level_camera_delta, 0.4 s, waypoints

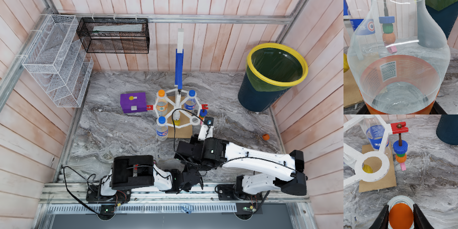R 131 718 313, 11 65 75, 98 4 -18, 29. L 126 838 309, 37 10 93, 93 2 -37, 56. Camera 947, 1 86 50, 100 -1 0

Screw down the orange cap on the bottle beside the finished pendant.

R499500500501474500494 L500501500500500500460
